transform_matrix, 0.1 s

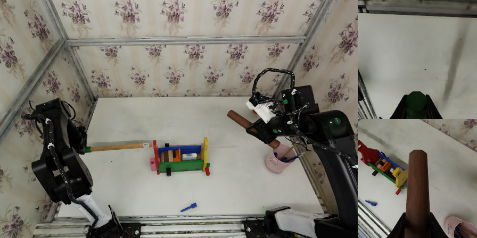R 251 -204 338, 51 40 -76, 61 -79 0, 29. L 279 446 176, 0 -2 -100, 100 5 0, 24. Camera -149 59 875, 64 -2 -77, -2 -100 0
right matrix: 0.601 0.612 0.514 0.251 0.466 -0.791 0.398 -0.204 0.650 0.000 -0.760 0.338; gripper: 0.029
left matrix: -0.048 0.999 0.003 0.279 0.999 0.048 -0.019 0.446 -0.019 0.002 -1.000 0.176; gripper: 0.024

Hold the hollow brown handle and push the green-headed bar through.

right matrix: 0.472 0.747 0.468 0.267 0.530 -0.665 0.526 -0.159 0.704 0.000 -0.710 0.344; gripper: 0.016
left gripper: 0.010
